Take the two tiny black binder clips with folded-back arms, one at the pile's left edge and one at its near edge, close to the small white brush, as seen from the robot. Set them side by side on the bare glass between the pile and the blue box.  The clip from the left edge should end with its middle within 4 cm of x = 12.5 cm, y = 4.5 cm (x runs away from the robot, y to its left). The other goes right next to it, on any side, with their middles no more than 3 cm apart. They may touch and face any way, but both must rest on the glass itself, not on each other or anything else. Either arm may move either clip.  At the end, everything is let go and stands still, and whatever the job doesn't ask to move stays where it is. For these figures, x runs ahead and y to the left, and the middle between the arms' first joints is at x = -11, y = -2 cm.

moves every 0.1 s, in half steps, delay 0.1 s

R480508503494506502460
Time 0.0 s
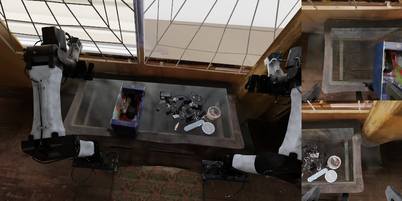C560 R609641349506588547599499488094 L430641364503588548600501491094

R460518505490512505460
R436528508486514505460
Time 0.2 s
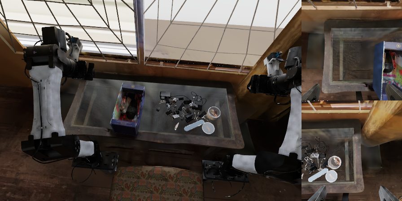C560 R606642349506588547599500488055 L430641364503588548600501491094

R430538505486520507468
R432544503484524505478
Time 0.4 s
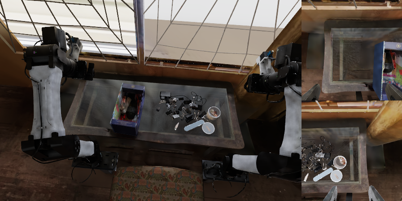C560 R599644351504590544599501488031 L430641364503588548600501491094

R434544502484526505493
R434540508486528503500
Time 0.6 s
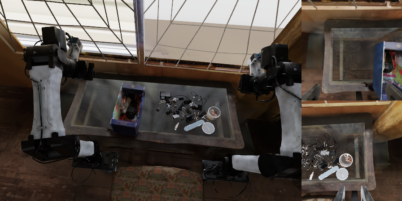C560 R592647351504591540599502485024 L430641364503588548600501491094

R436542506488528503500
R434544506488528503500
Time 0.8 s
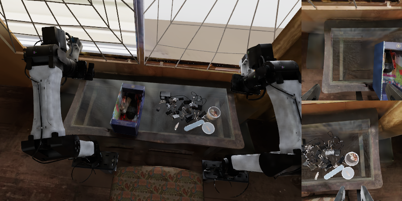C560 R586650352504593537598503481024 L430641364503588548600501491094

R436542506488528503500
R437540510488526503500
